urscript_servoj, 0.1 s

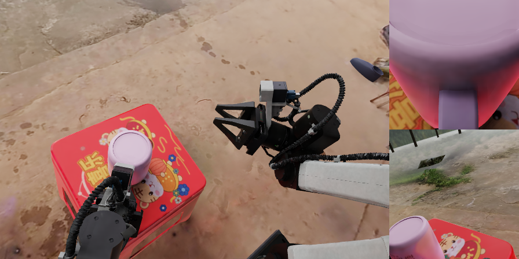R joints -38 91 24 63 -79 11, 323 -274 167, 76 65 -1, 63 -74 -25, 39. L joints -42 103 31 43 0 -1, 316 -55 40, 65 -58 -49, -66 -75 1, 21. Camera 202 13 544, 26 -48 -84, -55 -79 28
servoj([-0.6707, 1.5821, 0.4109, 1.0995, -1.3718, 0.1854]) # right
rq_move(148) # right
servoj([-0.7317, 1.7978, 0.5491, 0.7429, -0.0018, -0.0125]) # left
rq_move(198) # left

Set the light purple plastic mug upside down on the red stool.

servoj([-0.6699, 1.5820, 0.4060, 1.0834, -1.3723, 0.1834]) # right
rq_move(146) # right
servoj([-0.7376, 1.8208, 0.5468, 0.7254, -0.0031, -0.0013]) # left
rq_move(120) # left
